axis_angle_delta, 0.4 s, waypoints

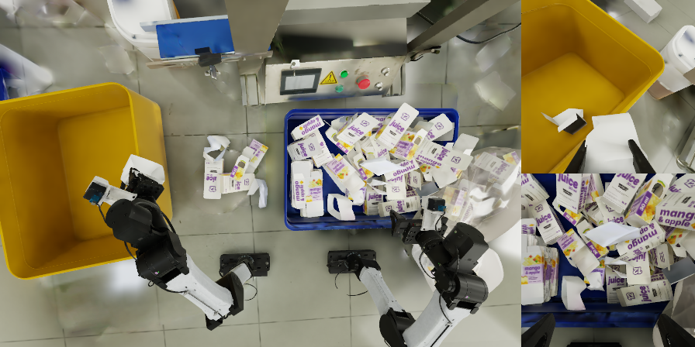R 271 -264 314, 45 1 -89, 1 -100 0, 95. L 396 501 385, 57 51 -64, 76 -62 19, 36. Camera 476 221 1063, -11 -6 -99, 0 -100 6

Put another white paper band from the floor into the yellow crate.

right position: 0.0 0.0 0.0
left position: -3.2 6.5 0.4; rotation: 0.89 0.44 -0.13 10.6; gripper: 3.2
